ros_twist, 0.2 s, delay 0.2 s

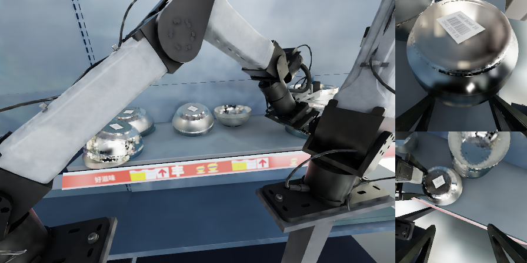R 156 -534 177, 40 11 -91, 25 -97 -1, 92. L 227 -363 37, 5 -63 -78, -99 -11 2, 91. Camera -171 20 244, 90 -16 -41, -20 -98 -5

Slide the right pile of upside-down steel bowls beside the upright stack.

right_twist: {linear: {x: 0.000, y: 0.000, z: 0.000}, angular: {x: 0.00, y: 0.00, z: 0.00}}
right_gripper: {position: 0.092}
left_twist: {linear: {x: -0.004, y: 0.030, z: 0.015}, angular: {x: 0.00, y: 0.00, z: 0.00}}
left_gripper: {position: 0.092}
